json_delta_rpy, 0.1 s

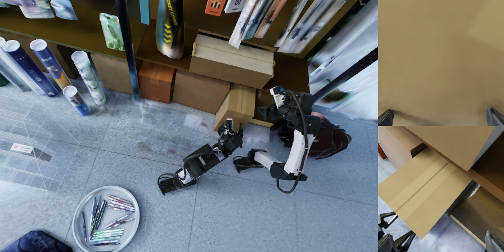R 200 -237 396, 74 11 -66, 21 -97 8, 91. L 216 -140 164, 80 -55 -22, -43 -79 43, 92. Camera -118 380 1186, 34 -24 -91, -29 -95 15

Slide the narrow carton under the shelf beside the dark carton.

{"right": {"grip": 1.00}, "left": {"position": {"x": 8.7, "y": -5.1, "z": -0.5}, "rotation": {"roll": -0.2, "pitch": -0.4, "yaw": 0.3}}}
